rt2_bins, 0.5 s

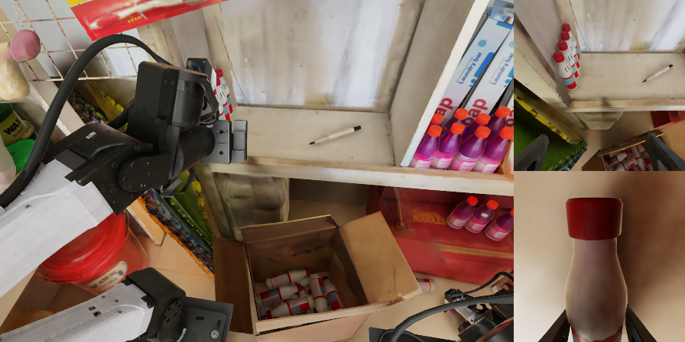R 197 -492 20, 1 -1 -100, 61 -79 1, 49. L 275 172 706, 84 0 -55, -1 -100 -1, 92. Camera -85 1 1038, 63 19 -75, 18 -98 -10

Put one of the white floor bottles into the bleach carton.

0 128 128 128 128 127 128 182 128 128 128 128 128 128 0
